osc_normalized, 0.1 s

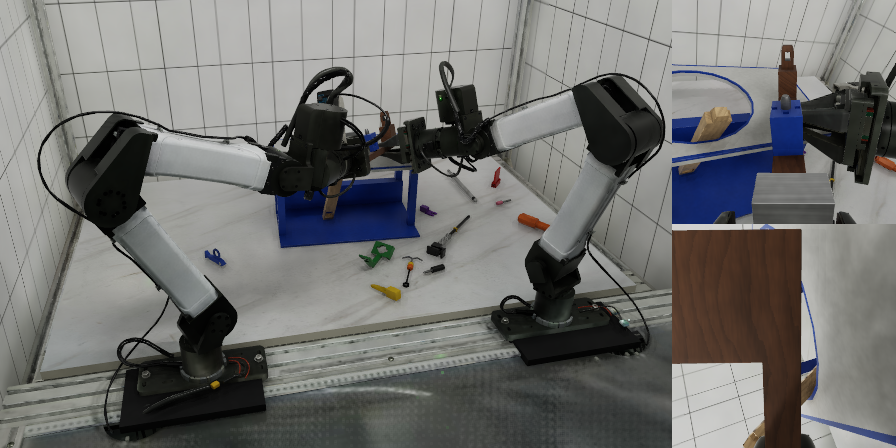R 345 -87 216, 68 66 -31, -31 -12 -94, 12. L 223 6 267, 81 -55 -20, -49 -83 27, 43. Camera -759 259 685, 85 -19 -49, -22 -98 0

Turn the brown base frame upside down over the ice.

[0.000, 0.000, 0.000, 0.000, 0.000, 0.000, 1.00, 0.000, 0.000, 0.000, 0.000, 0.000, 0.000, 0.03]
